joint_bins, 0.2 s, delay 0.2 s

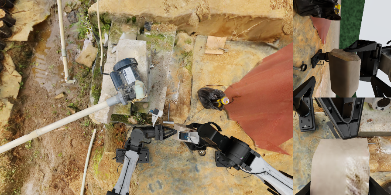R joints 55 91 93 -66 -15 -23, 178 20 231, 3 49 -87, 99 -15 -5, 71. L joints -16 64 17 45 71 -93, 191 90 217, 5 -100 -1, 7 -1 100, 94. Camera 299 206 945, 8 2 -100, 0 -100 -2

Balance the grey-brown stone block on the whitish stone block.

128 128 128 128 128 128 81 117 142 137 130 130 129 254
